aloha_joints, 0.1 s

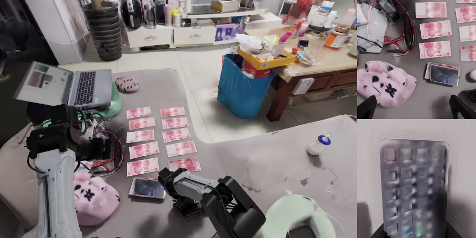R joints 38 87 43 -57 16 119, 172 -104 19, 3 -32 -95, -99 -16 3, 56. L joints 14 77 98 -85 6 10, 273 229 300, 45 1 -89, 4 -100 1, 95. Camera -103 -42 831, 70 -2 -72, -6 -100 -2
[0.247, 1.346, 1.713, -1.478, 0.109, 0.177, 1.00, 0.659, 1.524, 0.757, -0.988, 0.276, 2.081, 0.60]

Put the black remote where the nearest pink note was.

[0.247, 1.346, 1.713, -1.478, 0.109, 0.177, 1.00, 0.661, 1.525, 0.759, -0.987, 0.274, 2.083, 0.80]
